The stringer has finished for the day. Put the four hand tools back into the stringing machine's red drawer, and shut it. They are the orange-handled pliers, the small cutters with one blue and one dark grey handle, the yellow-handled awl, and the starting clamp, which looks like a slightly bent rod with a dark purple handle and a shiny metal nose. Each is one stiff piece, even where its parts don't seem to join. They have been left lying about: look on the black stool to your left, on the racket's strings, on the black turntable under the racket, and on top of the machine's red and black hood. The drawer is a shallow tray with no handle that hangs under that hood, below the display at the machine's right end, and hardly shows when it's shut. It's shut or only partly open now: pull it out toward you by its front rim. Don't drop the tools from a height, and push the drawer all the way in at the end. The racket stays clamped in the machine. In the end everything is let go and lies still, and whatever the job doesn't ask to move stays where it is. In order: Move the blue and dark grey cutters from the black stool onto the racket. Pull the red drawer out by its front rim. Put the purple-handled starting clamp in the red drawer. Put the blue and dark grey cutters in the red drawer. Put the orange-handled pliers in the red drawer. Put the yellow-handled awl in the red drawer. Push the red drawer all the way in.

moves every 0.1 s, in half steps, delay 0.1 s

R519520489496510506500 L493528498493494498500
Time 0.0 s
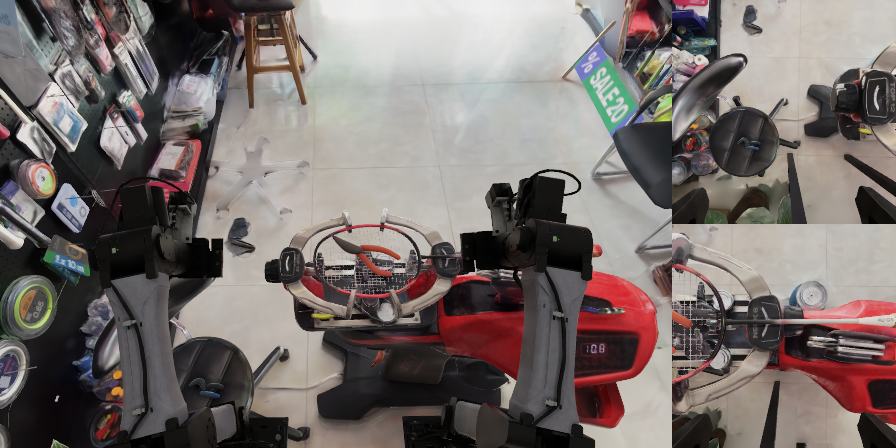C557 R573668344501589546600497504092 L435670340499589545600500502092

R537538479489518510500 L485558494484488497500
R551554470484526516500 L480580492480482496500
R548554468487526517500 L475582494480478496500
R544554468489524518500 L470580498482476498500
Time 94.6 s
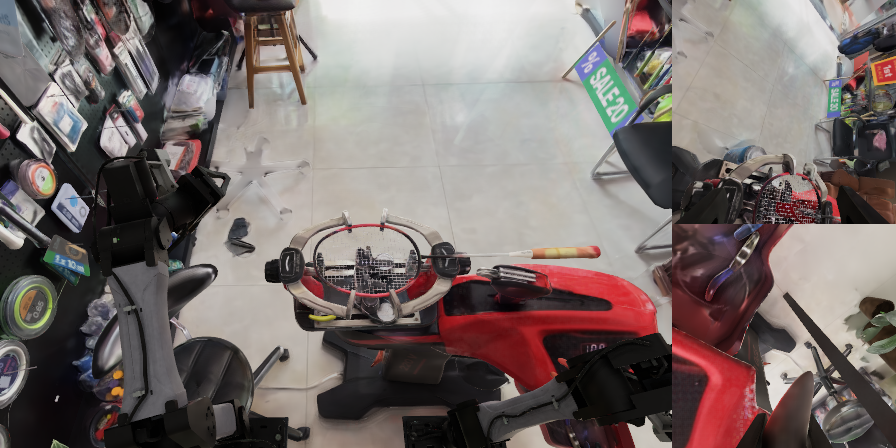C557 R640739285479597487441476423022 L445648368531551580569430517069

R555564462492538490490
R547556471493532492490
R552562467494536489490
R556566466493538486490
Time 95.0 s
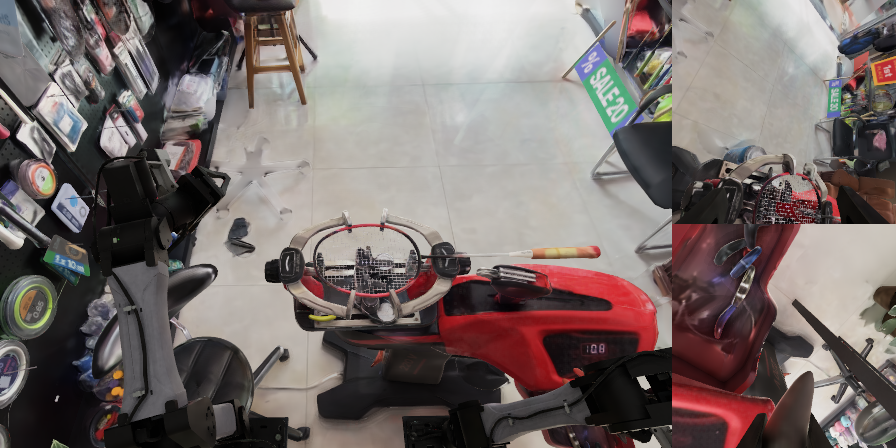C557 R647745279480597488427477436022 L445648368531551580569430517069

R548558473494532487490
R553566471495536485490
R558570472494538483490
R552562478495532485490
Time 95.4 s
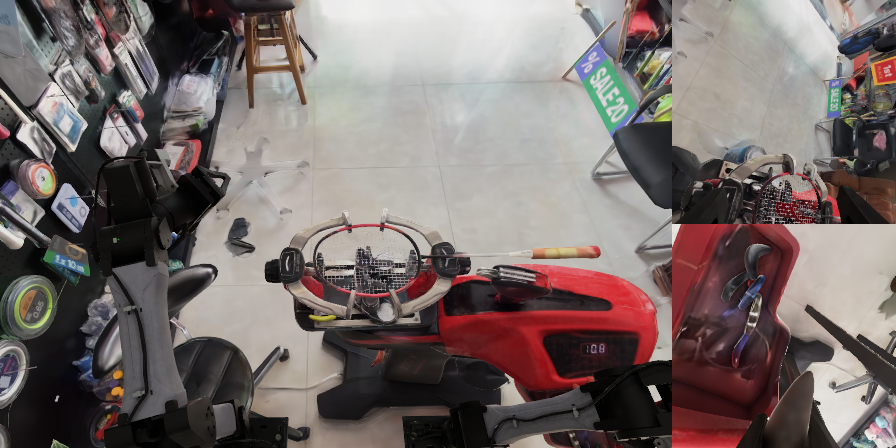C557 R653752275485598489415481450022 L445648368531551580569430517069

R554570477497534484490
R559572475495538480490
R553564482496532482490
R555574483498534482490
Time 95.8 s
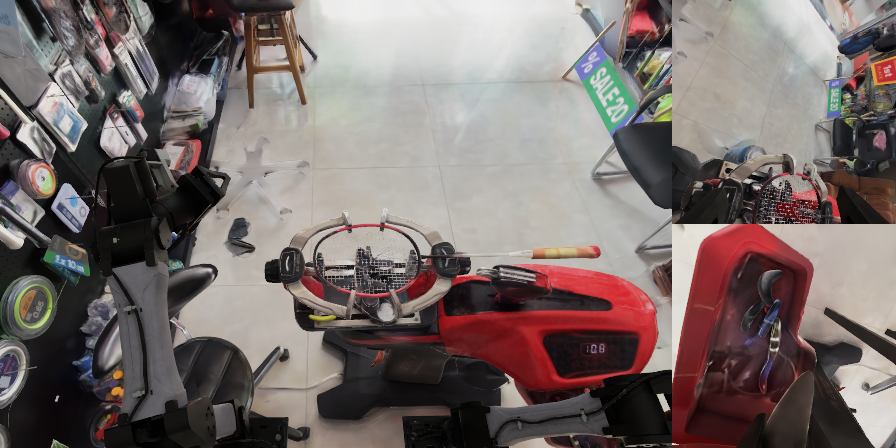C557 R659759271491599490407488467022 L445648368531551580569430517069

R558580484497534480490
R557578487497532480490
R546590493498528482490
R540596499499522484490
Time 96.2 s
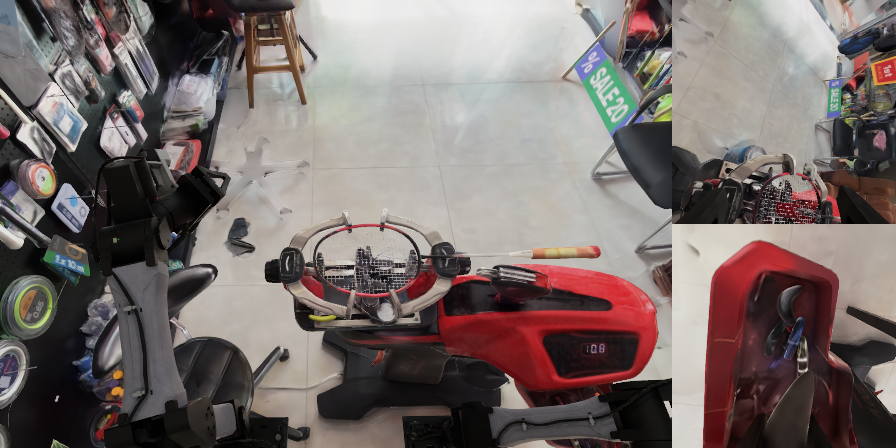C557 R666768269497599490402495482022 L445648368531551580569430517069

R541608503499520484490
R533590503500514487490
R524584521499510490490
R520580540499504490490
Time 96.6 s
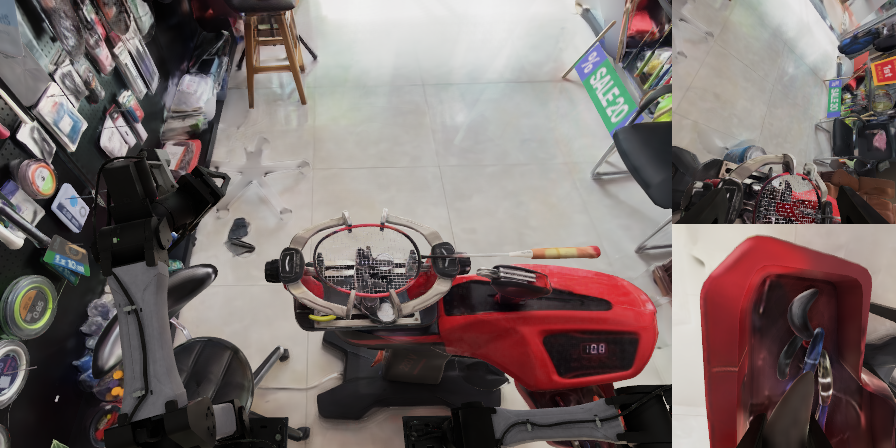C557 R668780269500599490400499492022 L445648368531551580569430517069

R518590551499502492490
R511580549
R504570560
R506556566
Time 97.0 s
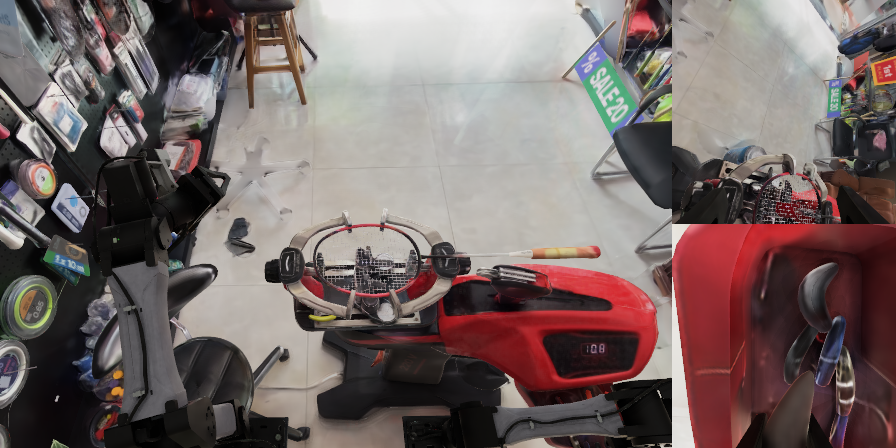C557 R669789275501599490400501493022 L445648368531551580569430517069

R508552573
R503552571
R497546546
R495550529
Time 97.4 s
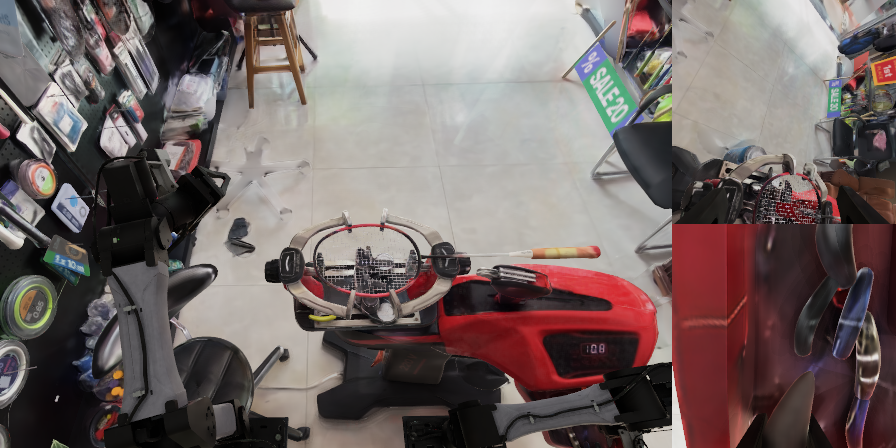C557 R670793283503599488400503493022 L445648368531551580569430517069

R497554528
R497558528
R493558528
R491554524
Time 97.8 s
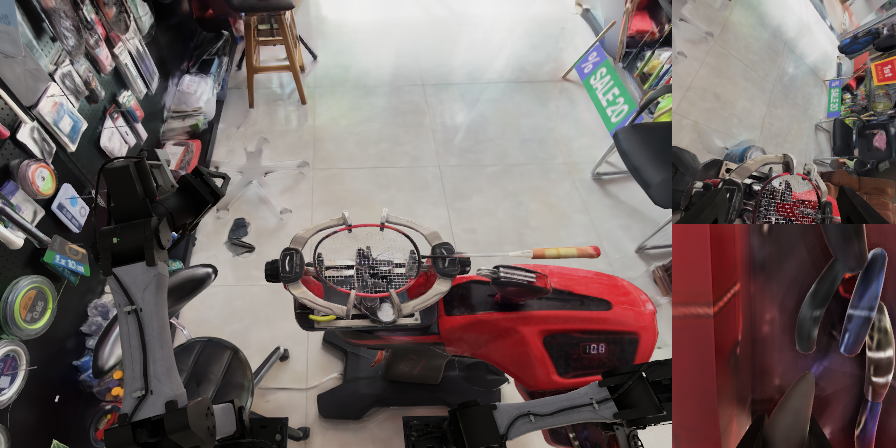C557 R671796285503599488400503494022 L445648368531551580569430517069

R495550523
R497548522
R495550521
R493548522
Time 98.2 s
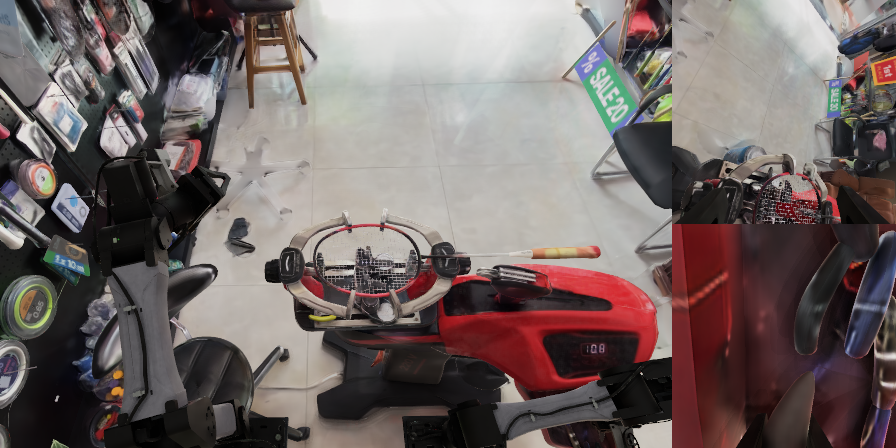C557 R671799286503599488400503494022 L445648368531551580569430517069

R491542518
R491538518
R493534517
R493532517
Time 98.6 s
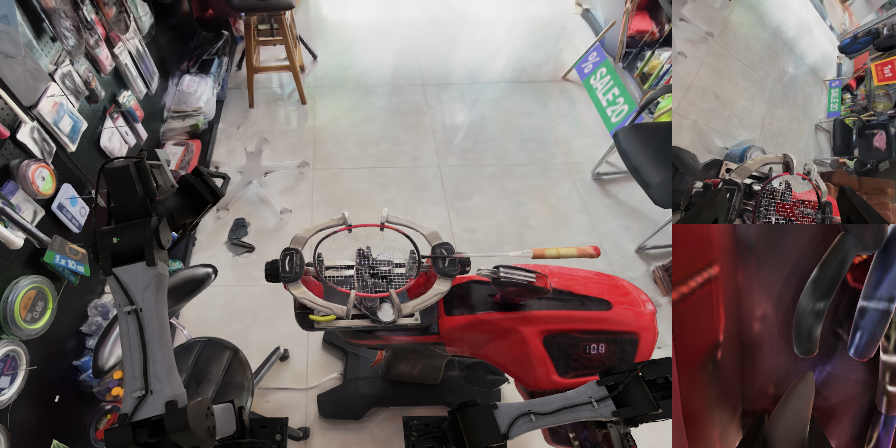C557 R670801287503599488400503494022 L445648368531551580569430517069

R493534515
R493532517
R493528515
R493518511
R501506504
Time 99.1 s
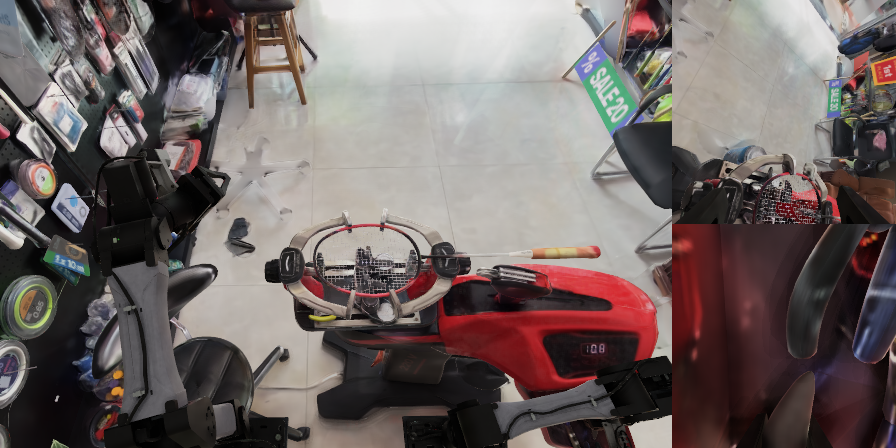C557 R669805289503599488400502493022 L445648368531551580569430517069

R504500501
hold
hold
hold
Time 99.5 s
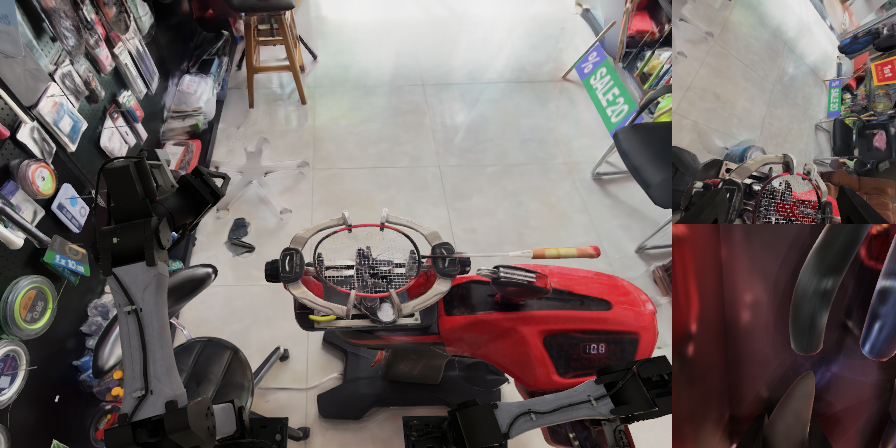C557 R670805289504599489400503493022 L445648368531551580569430517069

hold
R499500498498502501514
R499500498498500501512
R499500498498500501511
R494502496
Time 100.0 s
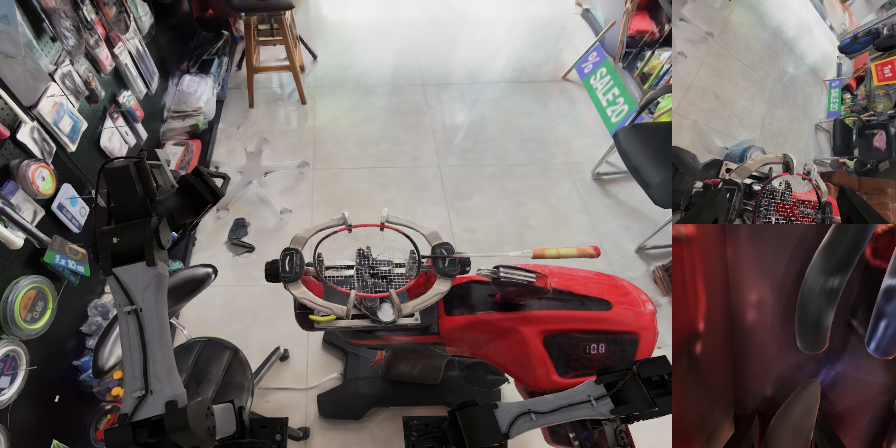C557 R670805289504599489400504493033 L445648368531551580569430517069

R492502496
R492502496
R492476496
R492450496
R487404492499496504500
R485358486500494506500
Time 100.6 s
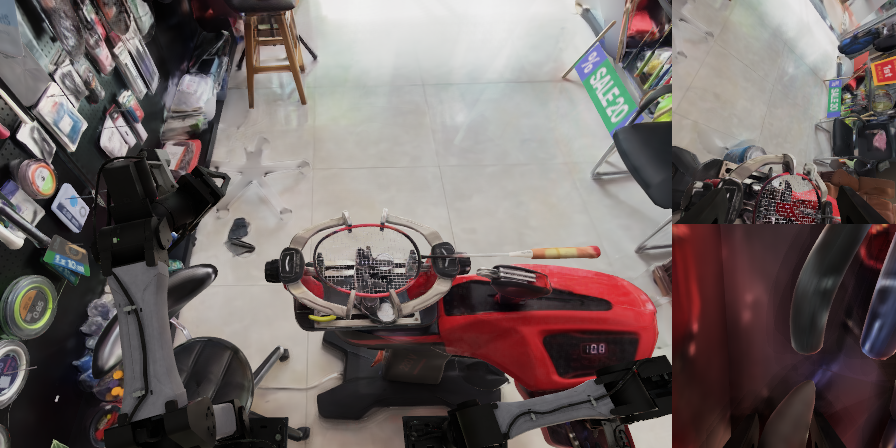C557 R669804289503599489400502493033 L445648368531551580569430517069

R472336474504480511500
R453342463508464518500
R419374454509454526500
R394402456510446535500
